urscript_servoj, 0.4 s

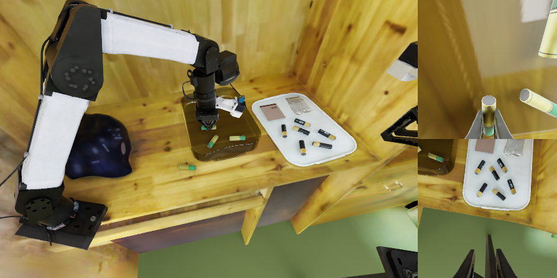R joints 40 52 55 -63 5 9, 177 -269 197, 43 25 -87, 50 -87 0, 26. L joints -42 134 109 -65 0 38, 334 97 25, 0 1 -100, -99 -16 0, 13. Camera -77 -5 439, 64 17 -75, 17 -98 -7
servoj([0.7054, 0.9163, 0.9534, -1.1030, 0.0888, 0.1549]) # right
rq_move(185) # right
servoj([-0.7365, 2.3451, 1.9027, -1.1340, -0.0053, 0.6645]) # left
rq_move(219) # left

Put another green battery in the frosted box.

rq_move(183) # right
servoj([-0.7243, 2.3431, 1.8883, -1.1156, -0.0011, 0.6760]) # left
rq_move(182) # left
